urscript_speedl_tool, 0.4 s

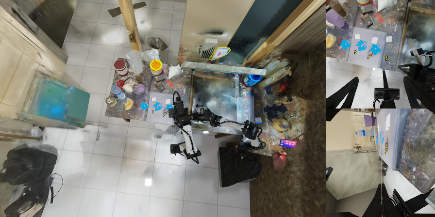R 214 1298 280, -94 32 10, 31 95 -8, 2. L 107 1129 290, -4 90 44, 100 1 6, 94. Camera 1425, 0 96 26, 100 0 0

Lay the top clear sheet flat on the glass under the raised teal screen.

speedl(in_tool([0.017, 0.032, -0.115, -0.02, 0.06, 0.01]), a=5) # right
rq_move(255) # right
speedl(in_tool([0.000, 0.000, 0.000, 0.00, 0.00, 0.00]), a=5) # left
rq_move(0) # left
